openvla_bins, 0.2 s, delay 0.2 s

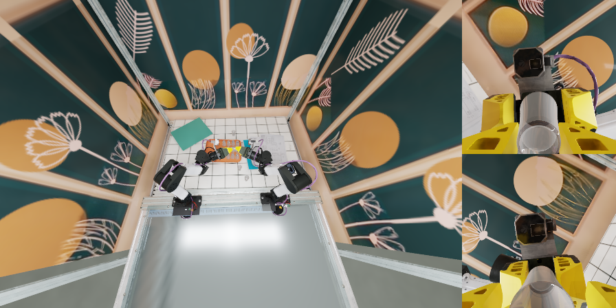R 40 -35 827, -91 -41 0, 0 -1 100, 51. L -2 -29 826, 93 -37 -4, 0 9 -100, 25. Camera 946, -2 -49 -87

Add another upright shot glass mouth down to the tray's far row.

141 136 127 136 146 114 143 115 121 136 139 111 146 30
